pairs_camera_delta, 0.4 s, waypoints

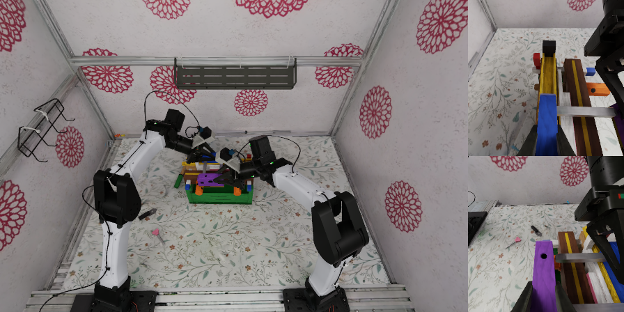R -57 71 802, -93 22 30, 3 -76 65, 22. L -78 0 874, 87 33 37, -2 76 -64, 18. Camera 881, -1 -64 -77

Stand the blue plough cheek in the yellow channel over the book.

R: position x=-1 y=+1 z=+2 rotation rx=-0.4 ry=-0.3 rz=-0.3 grip=-22 | L: position x=+0 y=+0 z=+0 grip=-18
